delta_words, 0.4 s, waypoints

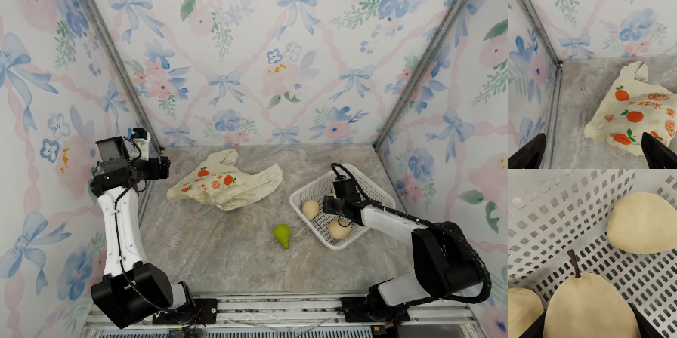R 317 804 477, 4 81 59, 100 2 -9, 62. L -333 556 489, 1 60 80, 100 2 -3, 91. Camera 865, -1 77 64, 100 1 0

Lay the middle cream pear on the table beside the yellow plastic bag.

R left 17 up 122 near 42 tipaway 0 close 6 L right 0 tipaway 0
